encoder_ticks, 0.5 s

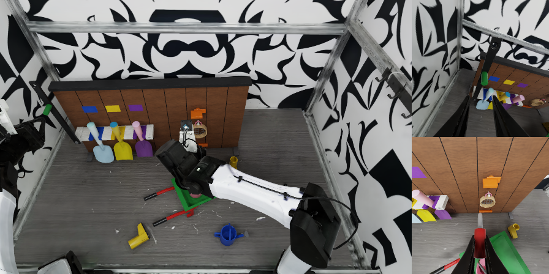R joints 56 94 76 -27 45 34, 339 -17 238, 86 3 -51, 4 -100 0, 16. L joints 28 57 58 -15 27 -10, 338 405 348, 97 3 -25, 10 -95 29, 40. Camera -127 -58 870, 63 -2 -78, 0 -100 2
2688,3113,2917,1742,2555,2430,16,2371,2701,2705,1877,2350,1929,40

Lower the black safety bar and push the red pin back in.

2688,3113,2917,1742,2555,2430,2,2355,2746,2722,1895,2362,1919,40
